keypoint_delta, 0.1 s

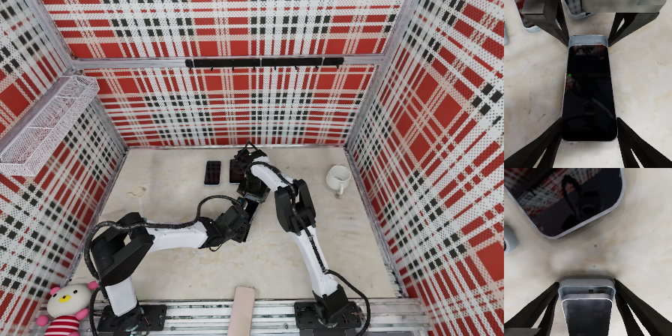R 3 864 550, -1 100 0, 92 1 -40, 74. L -53 848 419, 25 78 57, 92 0 -40, 71. Camera 881, 0 77 64, 100 0 0

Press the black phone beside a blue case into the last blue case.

R498501499503499499494500503 L508475514487509492509510485
